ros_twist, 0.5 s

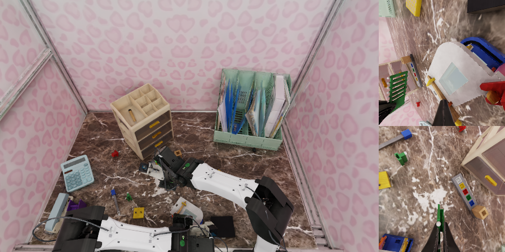R 270 60 142, 35 44 -83, 93 -20 29, 9. L 124 -25 95, 71 -2 -70, -70 3 -71, 0. Camera -103 -57 912, 63 2 -77, 1 -100 -1

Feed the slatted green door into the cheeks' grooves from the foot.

right_twist: {linear: {x: 0.010, y: 0.035, z: -0.091}, angular: {x: -0.16, y: 0.44, z: -0.47}}
right_gripper: {position: 0.000}
left_twist: {linear: {x: -0.001, y: 0.000, z: -0.001}, angular: {x: 0.00, y: 0.00, z: 0.00}}
left_gripper: {position: 0.000}
